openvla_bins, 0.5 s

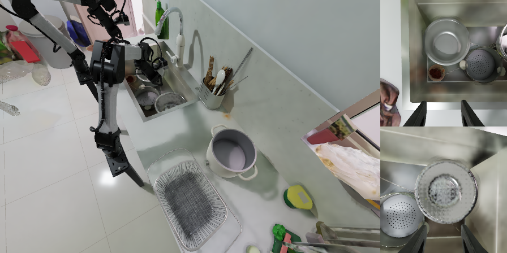R -190 -272 931, 39 36 85, 57 63 -53, 44. L -434 -551 946, 27 30 92, 50 77 -40, 43. Camera 953, 11 -51 -85

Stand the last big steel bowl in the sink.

123 154 66 141 99 116 119 128 128 128 128 128 128 119
